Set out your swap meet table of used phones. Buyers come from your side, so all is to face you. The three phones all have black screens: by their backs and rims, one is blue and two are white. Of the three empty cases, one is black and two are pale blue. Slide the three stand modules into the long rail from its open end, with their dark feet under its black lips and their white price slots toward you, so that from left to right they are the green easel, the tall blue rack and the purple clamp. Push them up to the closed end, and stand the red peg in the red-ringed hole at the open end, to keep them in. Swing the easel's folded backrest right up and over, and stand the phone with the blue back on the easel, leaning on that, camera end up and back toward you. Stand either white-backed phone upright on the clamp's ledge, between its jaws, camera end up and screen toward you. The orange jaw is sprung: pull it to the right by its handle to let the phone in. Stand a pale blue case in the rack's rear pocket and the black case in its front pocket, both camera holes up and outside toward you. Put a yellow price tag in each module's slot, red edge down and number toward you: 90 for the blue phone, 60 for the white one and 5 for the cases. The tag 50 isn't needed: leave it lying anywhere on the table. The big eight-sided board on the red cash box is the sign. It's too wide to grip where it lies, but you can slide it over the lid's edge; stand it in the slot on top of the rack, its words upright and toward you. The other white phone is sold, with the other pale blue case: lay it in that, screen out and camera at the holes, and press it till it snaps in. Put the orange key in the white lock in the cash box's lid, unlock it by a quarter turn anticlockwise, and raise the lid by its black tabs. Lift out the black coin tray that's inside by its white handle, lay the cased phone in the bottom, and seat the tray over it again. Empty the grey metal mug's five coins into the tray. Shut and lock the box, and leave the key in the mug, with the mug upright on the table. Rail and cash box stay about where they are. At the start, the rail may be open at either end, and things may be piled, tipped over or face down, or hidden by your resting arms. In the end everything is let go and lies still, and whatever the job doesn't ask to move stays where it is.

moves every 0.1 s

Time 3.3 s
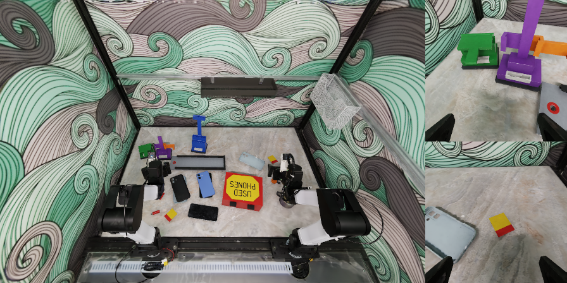C550 R589705381501545589600501499094 L421705380467548581593504535093

R502508488491499499500 L506485518508508500488
R504515477483499497500 L513471536517516499488
R506509468479498496500 L514458553524522501474
R509499466479498496500 L514445565530524503480
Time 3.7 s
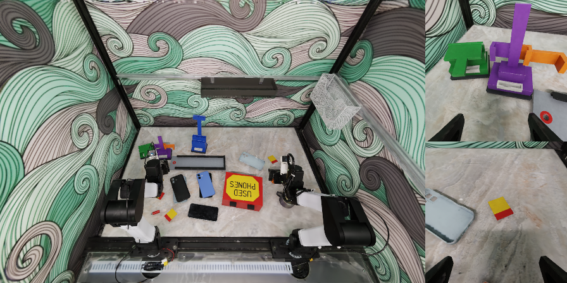C550 R590707374501557582600498499094 L423704388477542588597501526067

R511490466479497496500 L511443564530522505476
R510488465479497497500 L509447556527518506486
R509488462478496498500 L505460540520512506487
R508488458477495500500 L501470529514507504494
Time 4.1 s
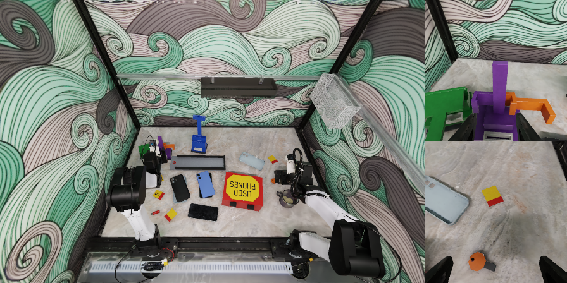C550 R594700366503569573600495501094 L423695403488524596599500512044

R508485456476494501500 L500477518510504503500
R507481454477494502500 L500481512508503503500
R506476456478493504500 L501483508506503502500
R506473456480494505500 L501485507506503502500
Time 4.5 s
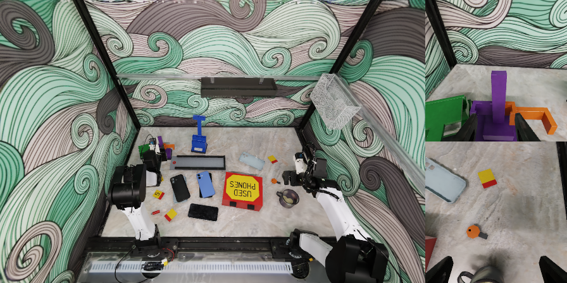C550 R599690357501580560600496504094 L423694405489522597599500511043

R507472464484495505500 L501485507506502502500
R506473471488495504500 L501485507506502502500
R506477482493497503500 L501487506505502501500
R507480492498499501500 L501491504503501501500
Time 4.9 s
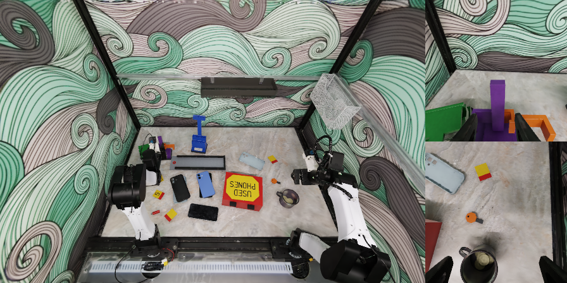C550 R604680352499584554600498504094 L423691406491517598600501509043

R503489496 L500496502
R500495496
R497498497498498501500
R497498497
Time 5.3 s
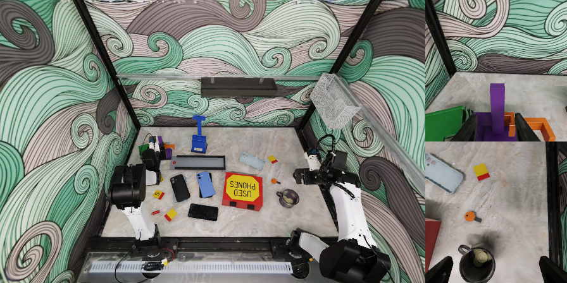C550 R605679351500585553600498504094 L423690407491517598600501509043

R498497498
R498496499
R498497499
R499499499
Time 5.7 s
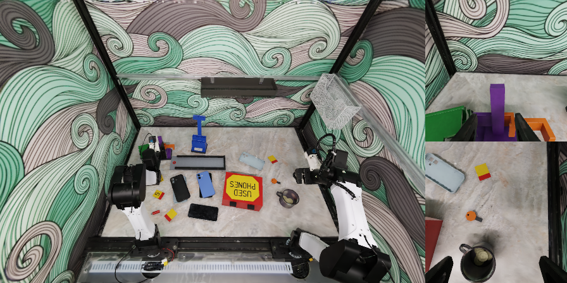C550 R604678351499585553600498505094 L423690407491517598600501509043

hold
hold
hold
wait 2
L500505508500501499500
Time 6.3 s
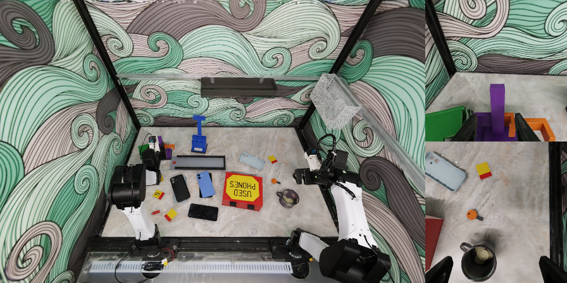C550 R604678351498585553600499506094 L423690407491516598600501509043

L501508514
L502510518
L502508515
L502503511
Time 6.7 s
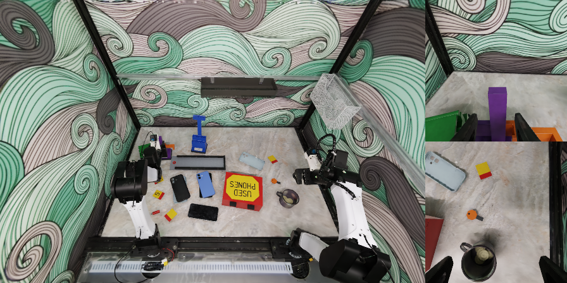C550 R604678351498585553600499506094 L423693412491518598600501509043

L501501509
L501501508
L501503508
L501503508
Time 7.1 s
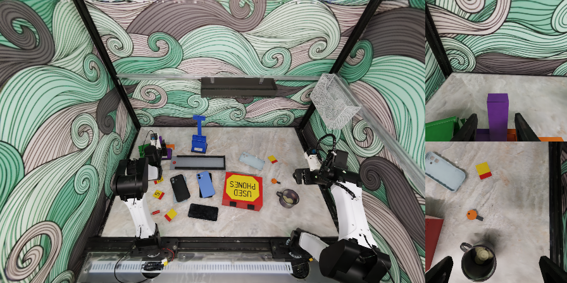C550 R604678351498585553600499506094 L423694415491518598600501509043

L501503508
L501501506
L501500504
L501499501
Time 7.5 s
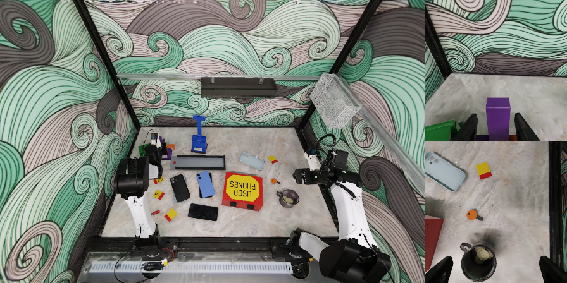C550 R604678351498585553600499506094 L422695417491517598600501509043

hold
hold
L501500500501501499460
L501500500501501499460
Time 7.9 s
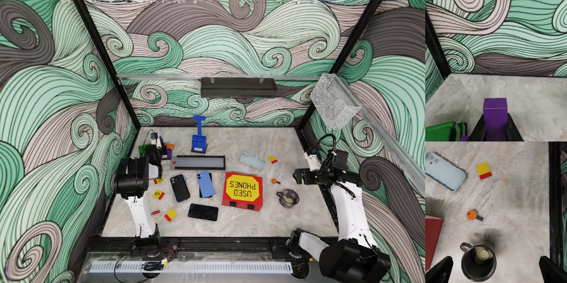C550 R604678351498585553600499506094 L423695417492517598600501508020

L501500500501501499480
L501500500501500500481
L501500500501500500481
L500500500500500500481
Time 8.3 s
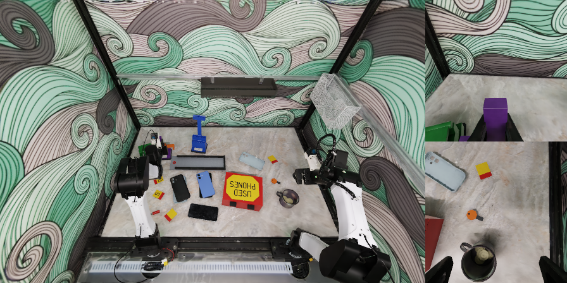C550 R604678351498585553600499506094 L423695417492516598600500508020

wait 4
L500496498497500500490
L501491497495500500490
L501479498496500500490
L501465498498501500490
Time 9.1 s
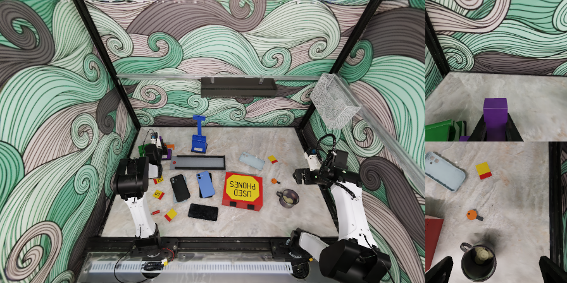C550 R604678351498585553600499506094 L423695416492521598600500508020

L503459495502502501490
L506452492508503501490
L510452487511504502490
L512455481512505501490
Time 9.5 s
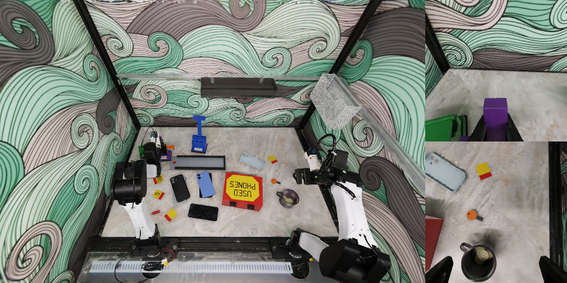C550 R604678351498585553600499506094 L424693413493525597600500507020

L514460478512505502490
L514461481512505502490
L513459487513504502490
L511460489513504502490
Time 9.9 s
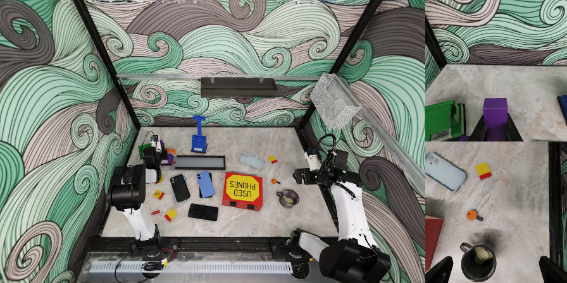C550 R604678351498585553600499506094 L427693407497526597600499504020

L510460490513504502490
L509461490513503502490
L508461491513503502490
L507461495513503502490
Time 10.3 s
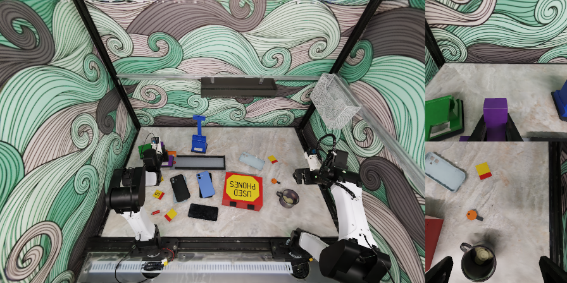C550 R604678351498585553600499506094 L428693404498526597600499502020

L506462495512503502490
L506464494512503502490
L506464493512502502490
L505464496512502502490
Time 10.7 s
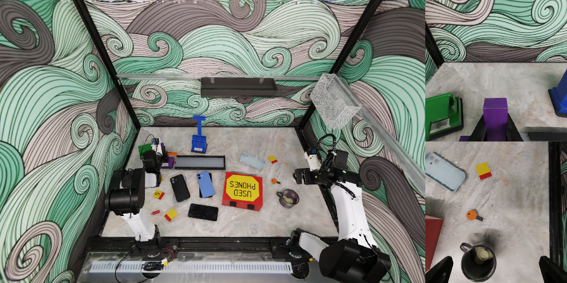C550 R604678351498585553600499506094 L429693402499526597600499501020

L505464498512502502490
L504464499512502502490
L504464499512501502490
L504464500512501502490
L504464500512501502490
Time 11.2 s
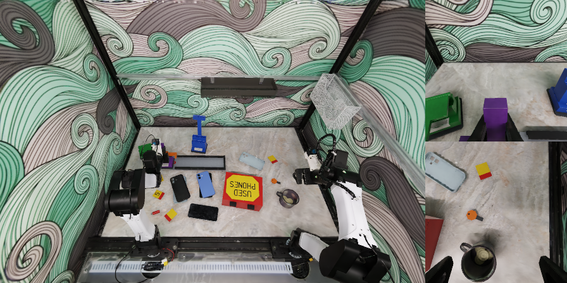C550 R604678351498585553600499506094 L430692401500525597600499500020

L503466501512501501490
L501472501510501501490
L500483501506500501490
L500494500
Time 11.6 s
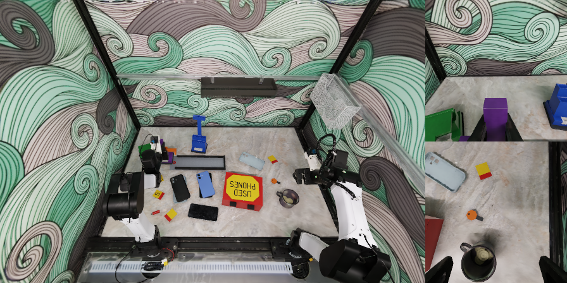C550 R604678351498585553600499506094 L430684402500515599600501499020

hold
L500503500
L500503500
L500503500
L500503500
L499503500
L499503500
L499503500
L499503500
L499503500
L499503500
L499503500
L499503500
L499502500
L499502500
L500508500
L500513501501500500490
L501517501
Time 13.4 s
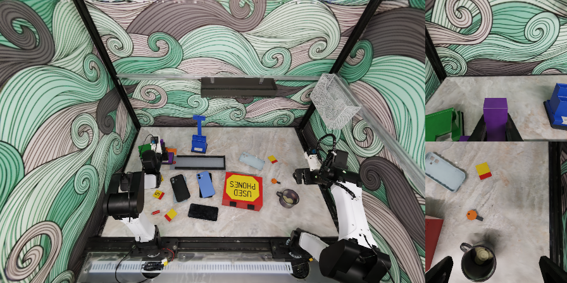C550 R604678351498585553600499506094 L430685402500515599600501500020

L502518501500500500490
L502513501
L502505502
L502503502
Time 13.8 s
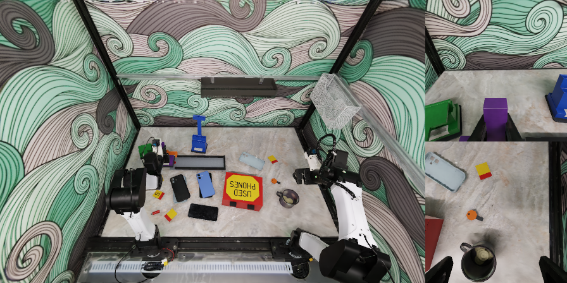C550 R604678351498585553600499506094 L431690402500517599600501500020

L501506501501500500490
L502508501
L502508501
L502506501
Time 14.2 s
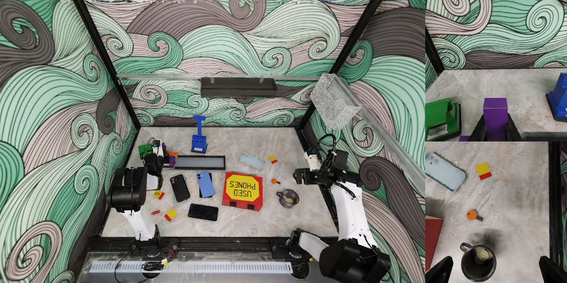C550 R604678351498585553600499506094 L431692402500518598600501500020

L502505501
L501502501
hold
L501502501
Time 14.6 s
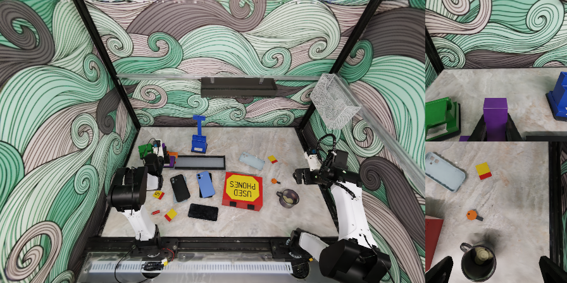C550 R604678351498585553600499506094 L431692401500517598600501500020

L501502501
L501502501
hold
hold
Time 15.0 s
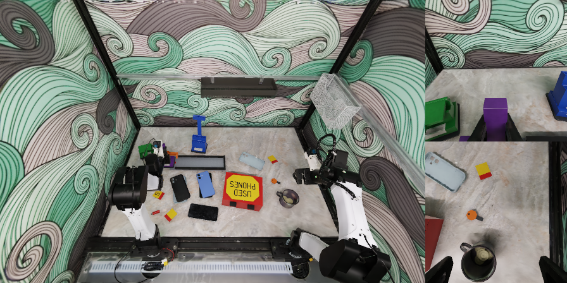C550 R604678351498585553600499506094 L431693402500517599600501500020

hold
hold
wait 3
L504501500
L507501500499499500490
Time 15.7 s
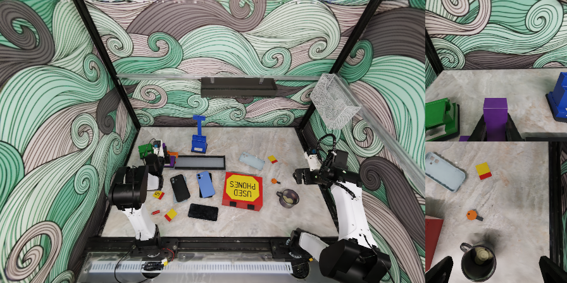C550 R604678351498585553600499506094 L432693402500516599600501500020

L511501500
L512501499
L506501499
L504501499
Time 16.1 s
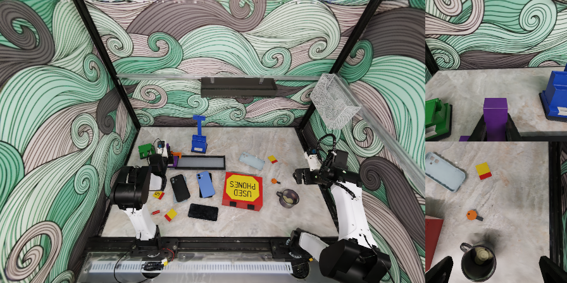C550 R604678351498585553600499506094 L436693402501517599600502499020

L503500500500498498490
L506501500
L508501500
L510501500499501498490
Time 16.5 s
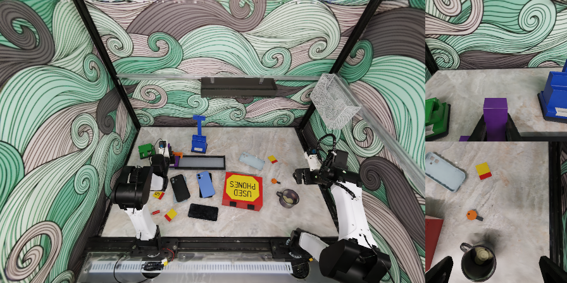C550 R604678351498585553600499506094 L438693402500516599600502500020

L507501500
L502501500
hold
hold
hold
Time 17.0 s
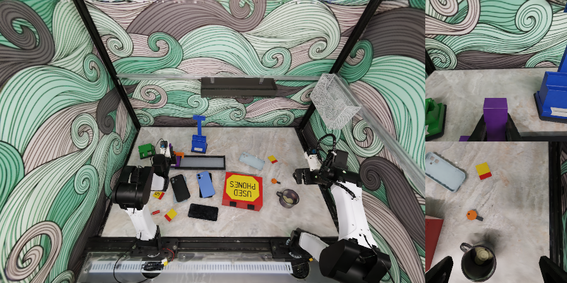C550 R604678351498585553600499506094 L440693402501516599600501499020

L499501500499500499514
L500501500499500499512
L500501500499500500510
L500505499
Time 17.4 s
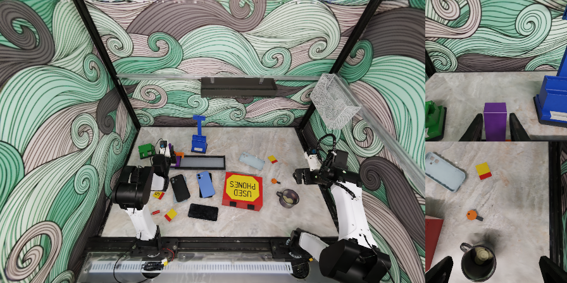C550 R604678351498585553600499506094 L440691402501514599600500499031

L500507499497500500500
L500507499497500500500
L500507499497500500500
L500507499497500500500
L500506499
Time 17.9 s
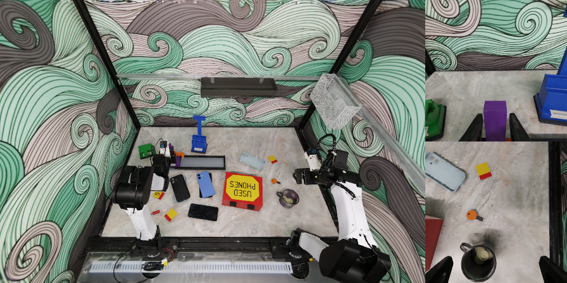C550 R604678351498585553600499506094 L440692402501515599600500499031

L500504500
L500502500
hold
hold
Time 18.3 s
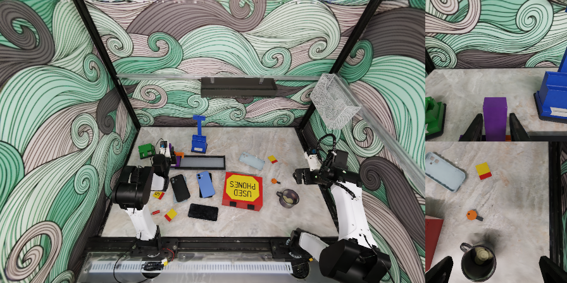C550 R604678351498585553600499506094 L440693402501517599600500499031

hold
hold
L501496489498501501500
L501493478495502502500
L502498466490506505500
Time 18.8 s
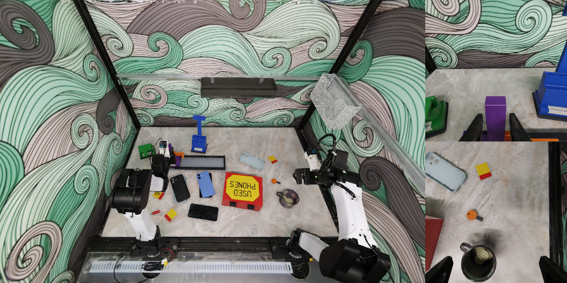C550 R604678351498585553600499506094 L440690399501518598600500499031

L503509460484509509500
L504526456477517513500
L504539452471522515500
L503540453471527514500
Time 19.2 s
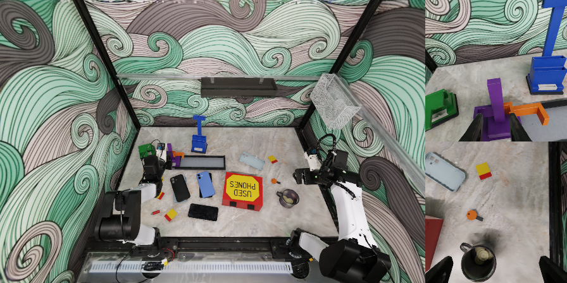C550 R604678351498585553600499506094 L438687388510531595599510486031

L506538455471531512500
L505533462473532509494
L504523470476533507494
L505513477481534505494
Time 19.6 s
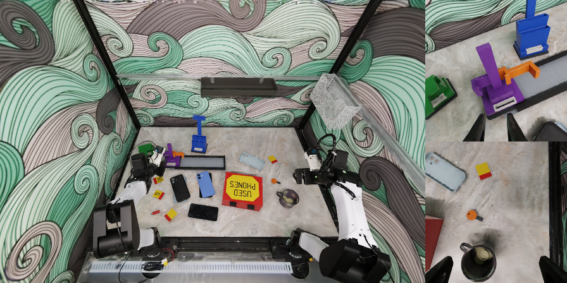C550 R604678351498585553600499506094 L435691380526552581591515461025

L507509480483534503500
L507510485488536497492
L506509488492536491494
L498519498499534485490
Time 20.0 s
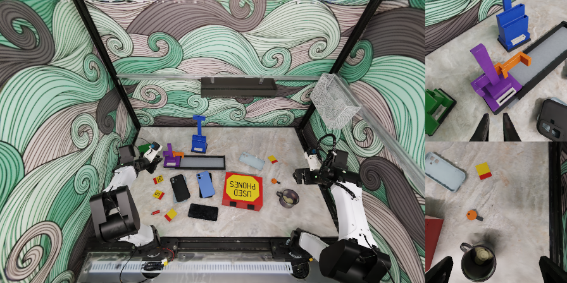C550 R604678351498585553600499506094 L430690381546559567576513436015

L494527507504532482493
L492544516505526482494
L492553521505520484500
L496550519504514487500
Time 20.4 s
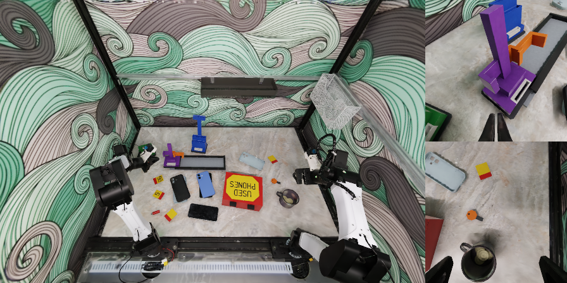C550 R604678351498585553600499506094 L423706390565552556562506422005

L498545518504509488500
L500532511502506490495
L501523506501503491495
L503513500500503492500
